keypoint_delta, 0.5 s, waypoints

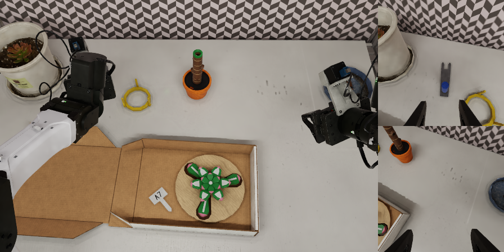R 281 652 369, -29 72 63, 91 1 41, 67. L -241 701 499, -22 56 80, 97 1 25, 39. Camera 851, 0 89 46, 100 0 0

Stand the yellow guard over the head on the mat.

R500500500500500500500500500 L533503537557550459491547461
